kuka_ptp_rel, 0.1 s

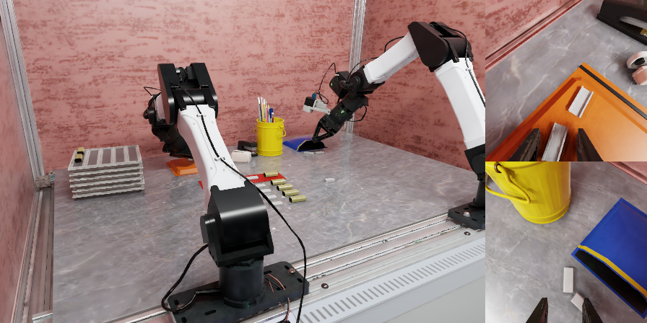R joints -1 124 91 -25 -25 -32, 526 -236 60, 48 41 -78, 64 -77 -1, 34. L joints -3 151 125 -24 34 34, 623 165 27, 48 -59 -65, -77 -63 1, 37. Camera -370 485 360, 85 -42 -32, -44 -90 0

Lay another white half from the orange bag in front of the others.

R: PTP_REL {A1 -0.03, A2 -0.02, A3 -0.11, A4 0.06, A5 -0.02, A6 -0.03}
R: GRIP(34.2)
L: PTP_REL {A1 0.01, A2 -0.06, A3 -0.07, A4 0.03, A5 0.01, A6 0.01}
L: GRIP(38.1)
